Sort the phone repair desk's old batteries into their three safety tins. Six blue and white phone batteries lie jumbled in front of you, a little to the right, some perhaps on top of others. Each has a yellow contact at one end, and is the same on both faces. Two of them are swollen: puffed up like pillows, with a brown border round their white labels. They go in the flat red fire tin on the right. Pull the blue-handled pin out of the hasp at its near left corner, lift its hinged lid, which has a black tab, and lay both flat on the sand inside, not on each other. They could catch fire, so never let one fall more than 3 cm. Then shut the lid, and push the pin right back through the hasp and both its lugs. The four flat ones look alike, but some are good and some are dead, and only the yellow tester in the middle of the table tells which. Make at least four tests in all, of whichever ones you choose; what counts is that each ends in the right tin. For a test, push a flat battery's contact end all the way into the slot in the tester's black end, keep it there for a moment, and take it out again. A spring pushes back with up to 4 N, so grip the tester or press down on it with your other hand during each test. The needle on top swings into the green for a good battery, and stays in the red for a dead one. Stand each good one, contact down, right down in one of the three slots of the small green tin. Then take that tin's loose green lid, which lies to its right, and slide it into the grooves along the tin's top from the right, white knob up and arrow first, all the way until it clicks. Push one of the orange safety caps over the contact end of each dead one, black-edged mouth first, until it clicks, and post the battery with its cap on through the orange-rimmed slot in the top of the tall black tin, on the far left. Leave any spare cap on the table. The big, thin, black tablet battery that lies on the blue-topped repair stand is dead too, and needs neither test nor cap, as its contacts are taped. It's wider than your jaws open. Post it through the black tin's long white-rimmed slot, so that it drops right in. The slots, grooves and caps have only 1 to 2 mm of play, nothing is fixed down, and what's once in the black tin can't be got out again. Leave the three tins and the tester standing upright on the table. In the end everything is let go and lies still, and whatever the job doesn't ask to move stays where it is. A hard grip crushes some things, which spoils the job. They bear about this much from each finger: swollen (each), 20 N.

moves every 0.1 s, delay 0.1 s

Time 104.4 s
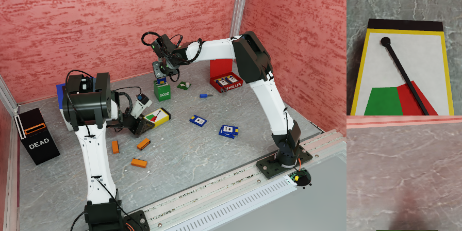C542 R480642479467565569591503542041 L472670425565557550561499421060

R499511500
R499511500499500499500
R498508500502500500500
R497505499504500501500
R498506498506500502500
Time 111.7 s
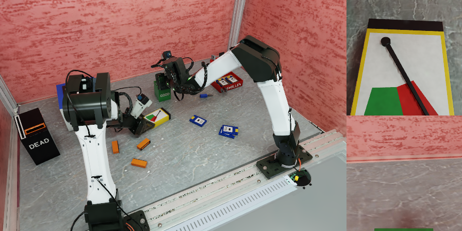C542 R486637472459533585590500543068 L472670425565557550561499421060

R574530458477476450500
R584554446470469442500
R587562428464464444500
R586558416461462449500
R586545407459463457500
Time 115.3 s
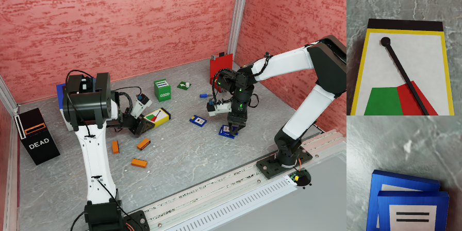C542 R553669414490600497519505598068 L472670425565557550561499421060

R495511505
R496507504
R496505503
R497504503
R498504502
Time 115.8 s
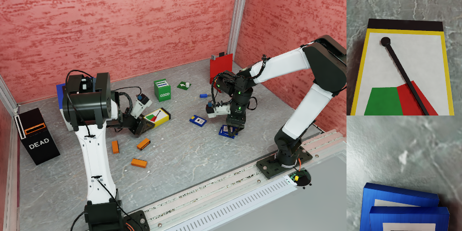C542 R552670414489599498519504598068 L472670425565557550561499421060

R498504502
R498504501
R499503501
R500501502
hold
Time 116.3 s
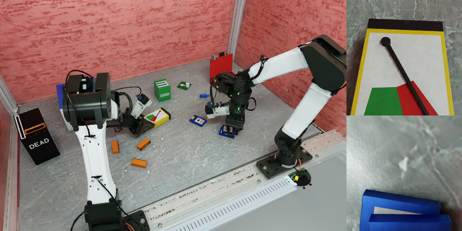C542 R552671415490599499519503598068 L472670425565557550561499421060

hold
hold
hold
R500500500500500500494
R500500500500500500494
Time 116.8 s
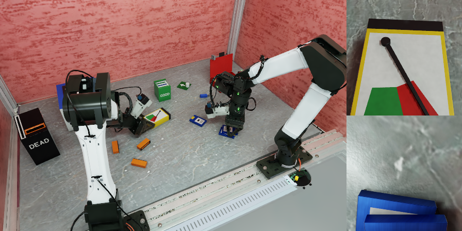C542 R552671415491600499519503598064 L472670425565557550561499421060

R500500500500500500487
R500500500500500500487
R500500500500500500487
R500500500500500500487
R500500500500500500487
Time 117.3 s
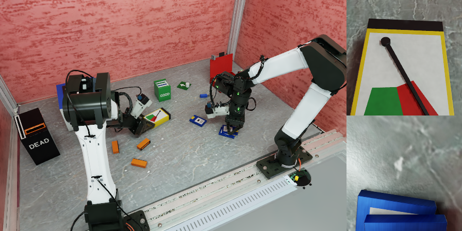C542 R552671415491600499519503598042 L472670425565557550561499421060

R500500500500500500487
R500500500500500500487
R500500500500500500494
R500500500500500500494
R500500500500500500494
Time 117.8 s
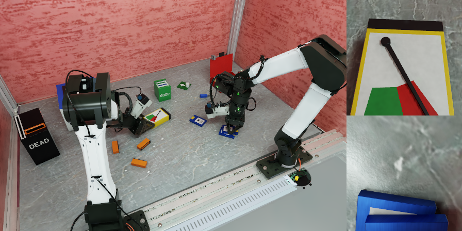C542 R552671415491600499519503598042 L472670425565557550561499421060

R500500500500500500504
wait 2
R498495502500500501500
R496491504501500502500
R494481506502500503500
R491472508503500504500
R492468510503498503500
R496468509501496502500
R499480513499478498500
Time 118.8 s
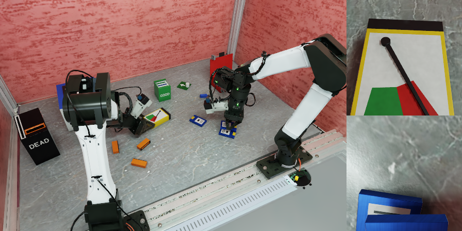C542 R549665417489599501519501598042 L472670425565557550561499421060

R501491517497460495500
R499499519497447495500
R498503516498440497500
R496500514499438501500
R494499514499437503500
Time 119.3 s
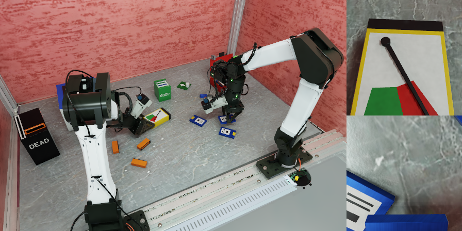C542 R550665425496600495460503592042 L472670425565557550561499421060

R492502522499439504500
R490506528500441504500
R492509523499456504500
R494511516500469504500
R496510506499482503500
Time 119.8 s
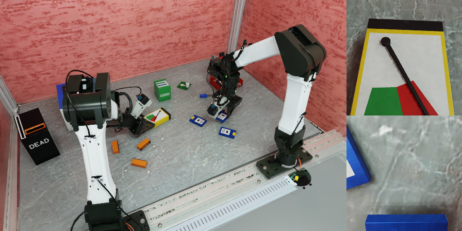C542 R549669433499600492420504560042 L472670425565557550561499421060

R498510501498489502500
R499508498497494502500
R501507496497496501500
R502505495497497501500
R502503495497498501500
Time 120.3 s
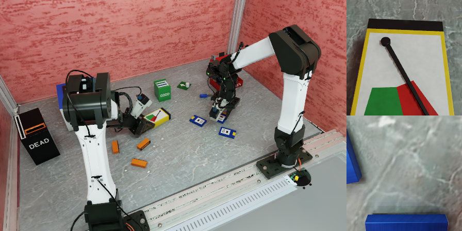C542 R549672434498600493415502553042 L472670425565557550561499421060

R502502495497499501500
R502502495497499501500
R502502494496499501500
R502501495496499501500
R502501495497499500500
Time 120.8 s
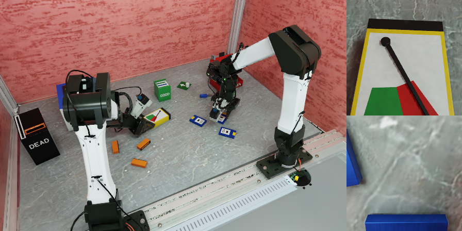C542 R549673434497600492415502553042 L472670425565557550561499421060

R502500495
R502500496
R501500497
R501500498
hold
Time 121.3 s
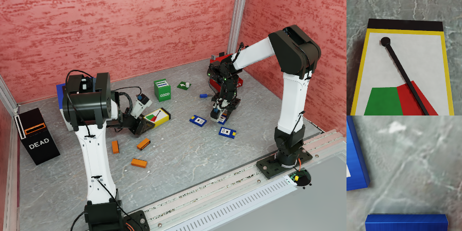C542 R549673433498600490415503552042 L472670425565557550561499421060

hold
hold
hold
R500500500500500500526
R500500500500500500526
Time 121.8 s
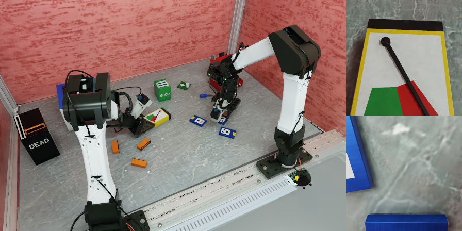C542 R549673433498599490415503552050 L472670425565557550561499421060

R500500500500500500518
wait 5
R498494503501500501500
R496489505502500502500
R494477508504500503500
R492466512505500504500
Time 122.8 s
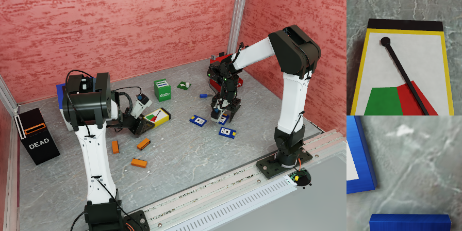C542 R549671433498599489415504552067 L472670425565557550561499421060

R491458510506501504500
R493455505505501503500
R497466492502517496500
R501479482500533490500
R502488483502548488500
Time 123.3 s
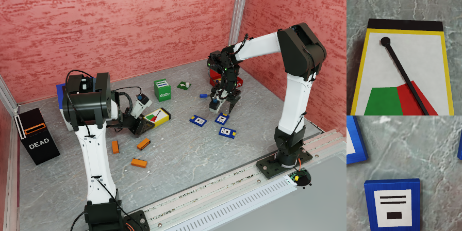C542 R547662433499600491420504560067 L472670425565557550561499421060

R504491491506557489500
R505491500511559490500
R504491502513558491500
R503491501514556493500
R502490502516555494500
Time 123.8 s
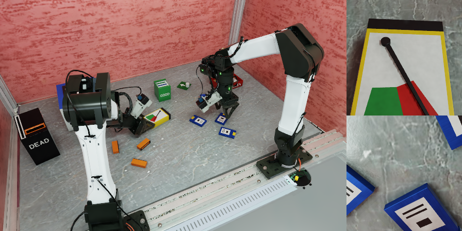C542 R547662428509599494472509596067 L472670425565557550561499421060

R503490503518558495500
R503490504520561496500
R501490502524567498500
R499489501528572500500
R497488499532574503500
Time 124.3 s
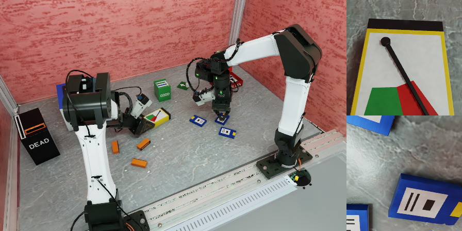C542 R545662427517598505548487587067 L472670425565557550561499421060

R496486500535576506500
R496485502538576510500
R496484503540577513500
R495484503541575517500
R494482503543574520500
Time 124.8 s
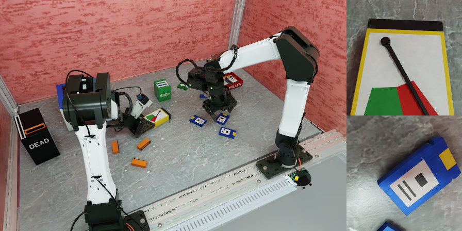C542 R543661425523595522593472524067 L472670425565557550561499421060

R493482502541566521500
R493481501539558522500
R494483502532544519500
R496485503525531515500
R498486506518520510500
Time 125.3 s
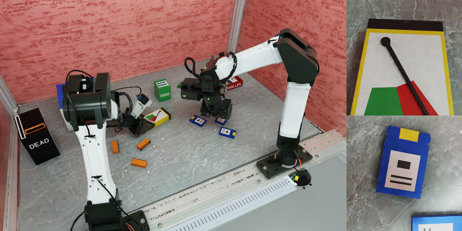C542 R540658423525589538591492459067 L472670425565557550561499421060

R500487508514512507500
R501487508511506504500
R501488508509503503500
R500488508508502502500
R500488507508501502500
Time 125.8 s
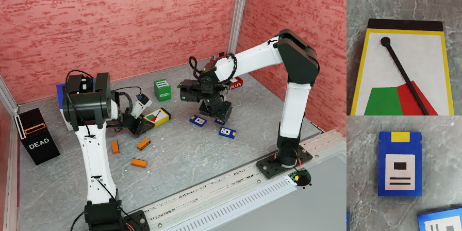C542 R540657423526588541586498450067 L472670425565557550561499421060

R500489506507501502500
R500492505505500501500
R500496503
hold
hold
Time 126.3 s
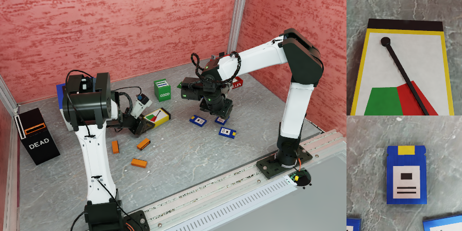C542 R540654425525585547586503449067 L472670425565557550561499421060

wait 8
R502507505
R505512510
R511522518
R515530525
R512531523
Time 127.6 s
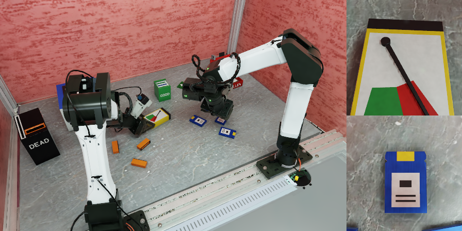C542 R544659428526585546586501448068 L472670425565557550561499421060

R505529520
R498524513501497502500
R497522510502498503500
R497520508502499502500
R499519507
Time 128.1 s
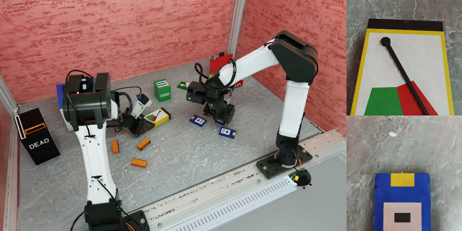C542 R545667432525585546586502450068 L472670425565557550561499421060

R500516506
R501512506
R501508505
R502506505
R503505504
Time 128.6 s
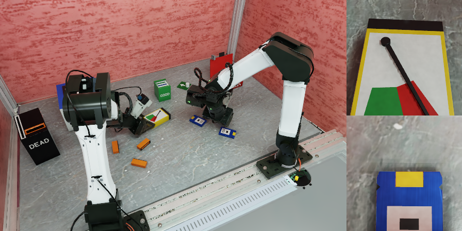C542 R544671432523585546587503450068 L472670425565557550561499421060

R504504504
R504504503
R504504503
R504504503
R502502502
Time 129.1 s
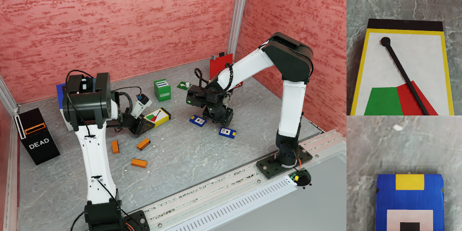C542 R545672433524585546586503450068 L472670425565557550561499421060

hold
hold
hold
hold
R500500500500500500494
R500500500500500500494
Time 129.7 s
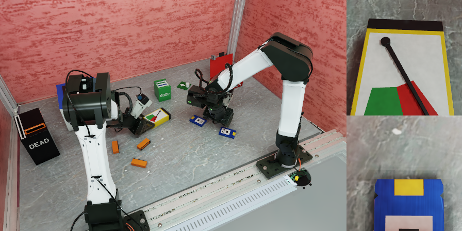C542 R545672433524585547586503450064 L472670425565557550561499421060

R500500500500500500487
R500500500500500500487
R500500500500500500487
R500500500500500500487
R500500500500500500487
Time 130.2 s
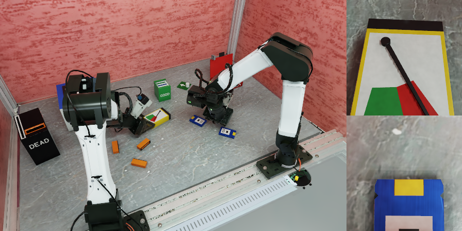C542 R545672433524585547586503450043 L472670425565557550561499421060

R500500500500500500487
R500500500500500500487
R500500500500500500494
R500500500500500500494
R500500500500500500494
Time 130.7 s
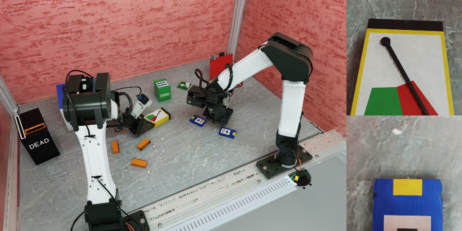C542 R545672433524585547586503450041 L472670425565557550561499421060

R500500500500500500504
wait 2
R498495501500500501500
R496490502501500503500
R494481503501500504500
R491471505502500505500
R488463508500497505500
R485459510498494504500
R479466510487477499500
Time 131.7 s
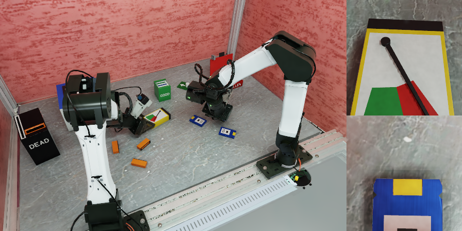C542 R542665436522585548587505451041 L472670425565557550561499421060

R473474507476460494500
R471484501472448492500
R471493494471442492500
R473500489473442493500
R473500490475444496500
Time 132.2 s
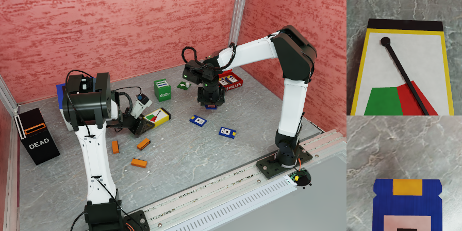C542 R533659438510594531599489502041 L472670425565557550561499421060

R471496493478446500500
R471494495480447504500
R469493493481444506500
R468493492482441508500
R462492498484434513500
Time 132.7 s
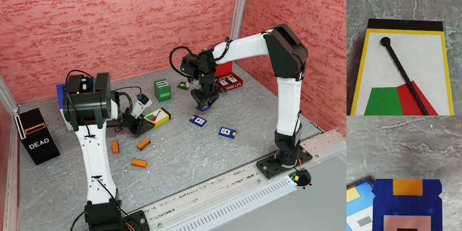C542 R524659436497600508573497568041 L472670425565557550561499421060

R458491504485428517500
R456491510488425523500
R455491511490423527500
R457494510493423531500
R458495510496424534500
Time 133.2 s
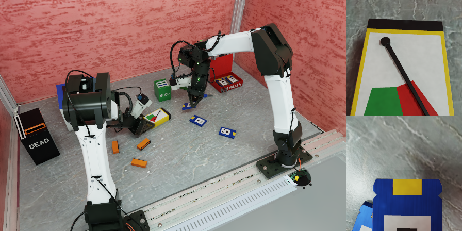C542 R514659443481597487505514599041 L472670425565557550561499421060

R463501514499434535500
R467506518500443534500
R470509513500459529500
R471510507499471523500
R473505491497481517500
